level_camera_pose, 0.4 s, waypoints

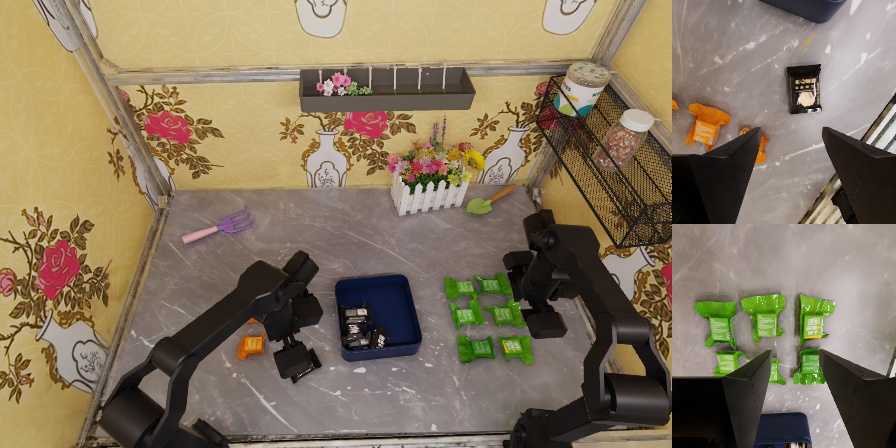R 388 772 389, 5 100 -1, 4 -1 -100, 44. L -120 793 325, 0 100 0, 40 0 -91, 56. Camera 898, -1 78 63, 100 1 0
R597693347505600499504499400044 L470698331500600500540500409056

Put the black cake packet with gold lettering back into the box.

L478700328500600500551500414057
